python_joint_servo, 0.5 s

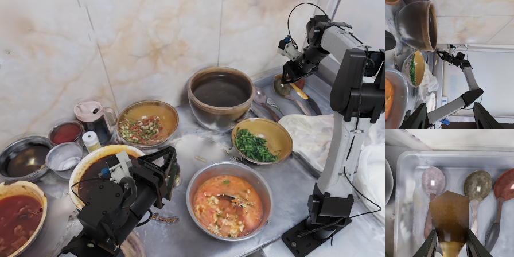R joints -35 117 106 -57 -14 -33, 414 -589 138, 43 -1 -90, 0 -100 1, 37. L joints -56 86 40 45 6 -92, 241 -42 239, 48 -88 -2, 4 1 100, 59. Camera -74 84 710, 58 -34 -74, -50 -87 0
right.servo_j([-0.616, 2.043, 1.844, -0.997, -0.241, -0.572])
right.gripper.move(0.037)
left.servo_j([-0.978, 1.500, 0.693, 0.792, 0.099, -1.607])
left.gripper.move(0.059)

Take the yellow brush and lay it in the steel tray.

right.servo_j([-0.627, 2.180, 1.768, -0.809, -0.243, -0.573])
right.gripper.move(0.000)
left.gripper.move(0.060)
